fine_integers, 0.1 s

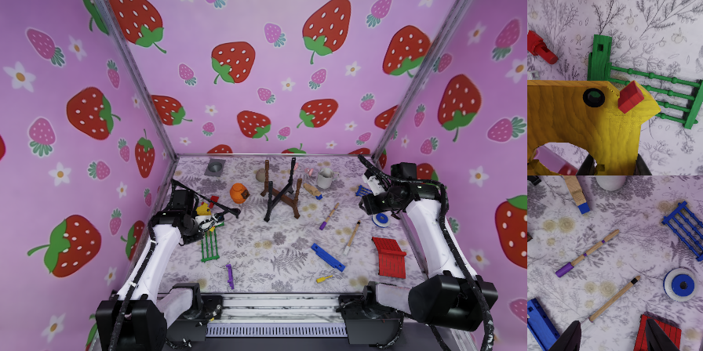R 295 -322 213, 45 11 -89, 25 -97 0, 50. L 235 308 134, 34 1 -94, -89 -33 -33, 29. Camera -124 55 882, 64 0 -77, 0 -100 -1
29541,-32194,21313,-29705,-3830,-7337,4963,23493,30815,13437,-23685,16771,-4117,2891

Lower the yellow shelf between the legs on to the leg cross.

29531,-32192,21310,-29705,-3830,-7337,5044,25900,27688,17344,-20931,18070,-5905,0
